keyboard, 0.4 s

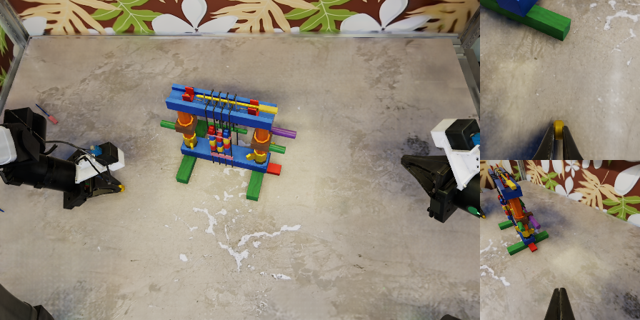R 262 534 281, -60 41 69, 76 0 65, 0. L -262 698 317, 65 75 12, 21 -3 -98, 9. Camera 720, -1 88 48, 100 1 0

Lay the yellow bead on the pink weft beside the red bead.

L> d24 r66 s10 i6 q10 l6 x9
